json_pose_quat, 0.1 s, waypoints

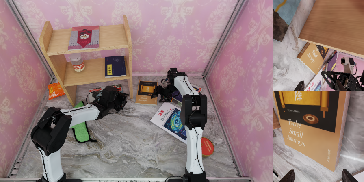R 481 -184 56, 6 54 -84, -10 -84 -54, 61. L 450 4 106, 66 -53 -53, 44 -30 85, 44. Camera -121 -53 877, 63 0 -78, 0 -100 0
{"right": {"position": [0.481, -0.184, 0.056], "rotation": [0.282, -0.958, 0.057, -0.013], "gripper": 0.061}, "left": {"position": [0.450, 0.004, 0.106], "rotation": [0.442, 0.781, 0.393, 0.198], "gripper": 0.044}}

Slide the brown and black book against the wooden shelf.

{"right": {"position": [0.481, -0.185, 0.057], "rotation": [0.279, -0.958, 0.056, -0.017]}, "left": {"position": [0.489, -0.037, 0.098], "rotation": [0.509, 0.794, 0.272, 0.188]}}
